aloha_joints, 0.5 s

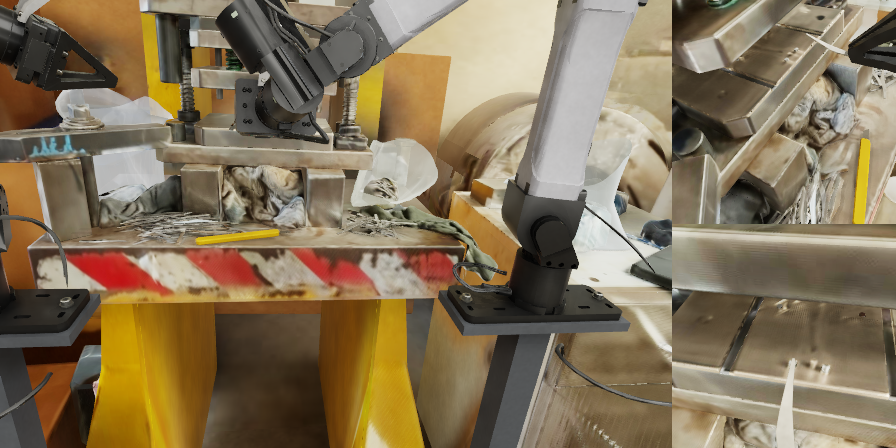R joints 77 89 53 -2 59 36, 222 21 179, 92 20 -33, 20 -98 -3, 5. L joints 21 38 44 -63 64 65, 175 221 232, 55 -75 -38, -83 -53 -16, 29. Camera -417 6 274, 92 -14 -37, -13 -99 6
[0.366, 0.659, 0.767, -1.106, 1.117, 1.137, 0.31, 1.337, 1.548, 0.920, -0.027, 1.036, 0.625, 0.05]

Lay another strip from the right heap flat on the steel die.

[0.366, 0.659, 0.767, -1.106, 1.117, 1.137, 0.32, 1.213, 1.683, 1.041, -0.031, 1.040, 0.626, 0.00]
